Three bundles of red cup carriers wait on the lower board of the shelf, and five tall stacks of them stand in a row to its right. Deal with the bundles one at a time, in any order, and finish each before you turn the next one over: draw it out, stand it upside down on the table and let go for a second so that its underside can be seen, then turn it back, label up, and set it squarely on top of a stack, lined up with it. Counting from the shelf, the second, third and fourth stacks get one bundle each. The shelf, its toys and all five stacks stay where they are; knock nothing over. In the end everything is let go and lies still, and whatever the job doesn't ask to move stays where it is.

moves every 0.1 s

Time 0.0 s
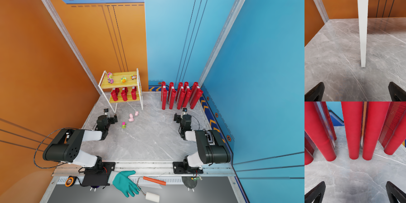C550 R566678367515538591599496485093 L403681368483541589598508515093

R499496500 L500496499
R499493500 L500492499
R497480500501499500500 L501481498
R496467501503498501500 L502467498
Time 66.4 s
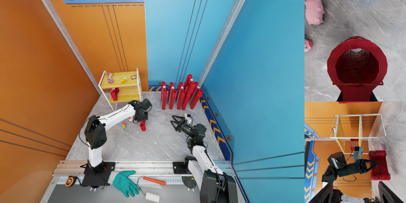C550 R534648338425501566500600498070 L479675350509598520599490503021

R496500499500500500512 L503457501512487456490
R492501498500500500512 L512457508516485447490
R480502496500500500507 L520453515520484440490
R470504495 L527446521523484436490
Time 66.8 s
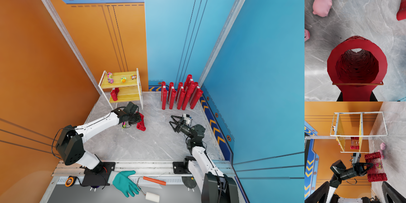C550 R530647336423501564500600499081 L474671348541585534585451518021

R461506494 L530438524526485434490
R460507496499505500500 L530429525528485432490
R461508498498507500500 L527424525528486435490
R464507501499510500500 L522419522528487437490
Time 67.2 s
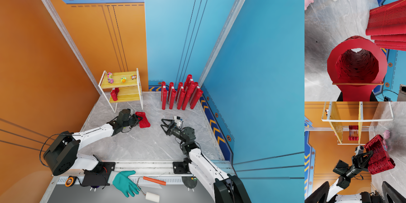C550 R515649331419501559501600498081 L477670350563558551555420523021

R473505505500511500500 L517419518527489444490
R480502507501511500500 L513423515525491451490
R492497510502511501500 L509435511521494463490
R498491509504509502500 L507443506517497473490
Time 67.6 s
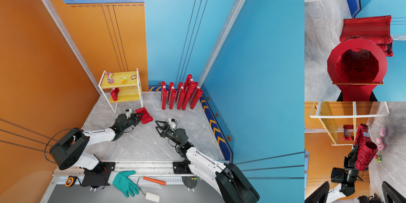C550 R505654330423506563503600494081 L481660355572522566516402514021

R501488508505506502500 L505449503515499481490
R501489506504504502500 L504459501513500486490
R500490504504502502500 L503469499510500490490
R499490503504502502500 L503474498508501492490
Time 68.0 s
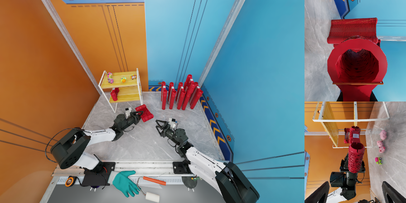C550 R506653331425505565503600495081 L481654356572512568508401509021

R499490503504502502500 L503477498508501493490
R499491503503501502500 L502477498508501493490
R498491502503501502500 L502477498508501494490
R498492502503501502500 L502478498507501494490
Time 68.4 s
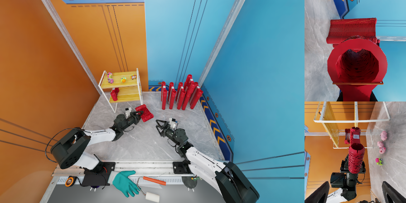C550 R506653331425505566503600496081 L481654356572511568507401509021

R498492502503501502500 L503478498507501494490
R498492502503501501500 L503478498507501494490
R498492501503500501500 L503478498507501494490
R498492501503500501500 L502478498507501494490
R498492501503500501500 L503478498507501494490
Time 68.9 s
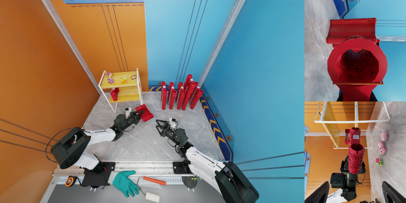C550 R506653331425505566503600496081 L481654356572511568506401509021

R498492501503500501500 L502479498507501494490
R497492501503500501500 L502480498507501495490
R498492501503500501500 L502480498507501495490
R498492501503500501500 L502481498507501495490
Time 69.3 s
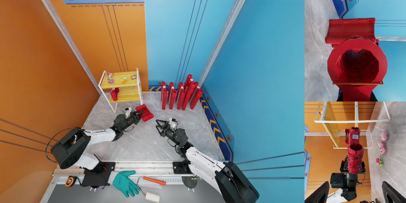C550 R506653331425505566502600496081 L481653356572510568506401508021

R498492501 L502481498507501495490
R498492501 L502481498506501495490
R498492501 L502482498506501495490
R498492501 L502483498506501496490
R498492501 L502483498506501496490
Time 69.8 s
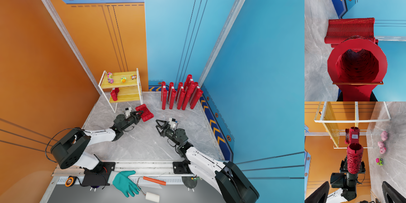C550 R506653331425504566502600496081 L482653356573509568506400508021

R498493502 L502483498506501496490
R499493502 L502483498506501496490
R499495502 L502483498506501496490
R499495502 L501484498506501496490
